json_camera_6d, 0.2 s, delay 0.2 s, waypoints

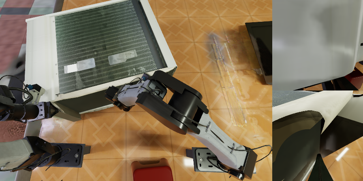R 52 -23 694, 53 -45 72, 80 55 -23, 0. L -389 98 611, 17 15 97, 97 -21 -14, 59. Camera 887, -1 -36 -93
{"right": {"position": [0.052, -0.023, 0.694], "rotation": [0.292, -0.698, -0.653, 0.799, 0.553, -0.234], "gripper": 0.000}, "left": {"position": [-0.389, 0.098, 0.611], "rotation": [-0.184, -0.966, 0.182, 0.967, -0.211, -0.140], "gripper": 0.059}}

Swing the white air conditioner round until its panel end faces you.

{"right": {"position": [0.057, -0.024, 0.696], "rotation": [0.277, -0.695, -0.664, 0.796, 0.553, -0.246], "gripper": 0.000}, "left": {"position": [-0.387, 0.100, 0.612], "rotation": [-0.186, -0.963, 0.197, 0.964, -0.217, -0.151], "gripper": 0.078}}
